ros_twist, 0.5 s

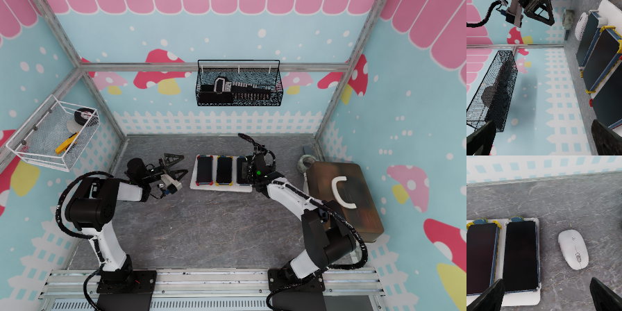R 410 -188 153, 75 -7 -66, -9 -100 1, 89. L 413 135 173, 41 -91 -1, -2 1 -100, 100. Camera -115 -71 896, 63 -1 -78, -1 -100 1

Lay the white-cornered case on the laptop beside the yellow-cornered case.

right_twist: {linear: {x: -0.012, y: -0.011, z: 0.008}, angular: {x: -0.01, y: 0.00, z: -0.02}}
right_gripper: {position: 0.089}
left_twist: {linear: {x: 0.000, y: 0.000, z: 0.000}, angular: {x: 0.00, y: 0.00, z: 0.00}}
left_gripper: {position: 0.100}
